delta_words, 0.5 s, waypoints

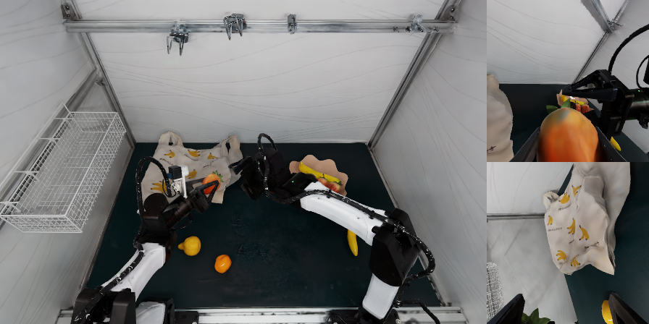R -13 668 511, -64 53 55, 46 84 -28, 82. L -96 637 461, 69 -5 72, 62 -48 -63, 49. Camera 902, 0 76 65, 100 -1 0

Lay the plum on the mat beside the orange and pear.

R right 158 down 47 away 34 tipaway 12 ccw 17 tipright 38 open 1 L left 119 up 81 near 15 tipnear 10 ccw 42 tipleft 11 close 8
